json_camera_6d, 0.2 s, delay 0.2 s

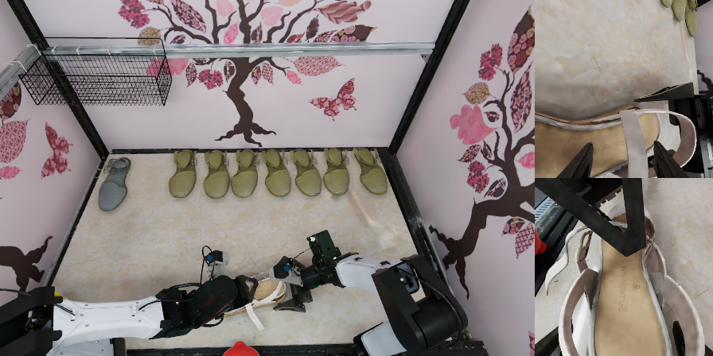R 23 309 840, -84 43 33, -14 -75 65, 94. L -55 287 806, 53 -2 85, 76 -43 -48, 55. Camera 884, 1 -64 -77
{"right": {"position": [0.023, 0.309, 0.840], "rotation": [-0.526, -0.499, -0.688, -0.136, -0.749, 0.648], "gripper": 0.094}, "left": {"position": [-0.055, 0.287, 0.806], "rotation": [-0.376, -0.901, 0.217, 0.760, -0.434, -0.484], "gripper": 0.055}}

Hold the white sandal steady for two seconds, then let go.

{"right": {"position": [0.024, 0.308, 0.843], "rotation": [-0.528, -0.498, -0.688, -0.128, -0.754, 0.644], "gripper": 0.095}, "left": {"position": [-0.051, 0.280, 0.802], "rotation": [-0.381, -0.901, 0.206, 0.748, -0.432, -0.504], "gripper": 0.095}}
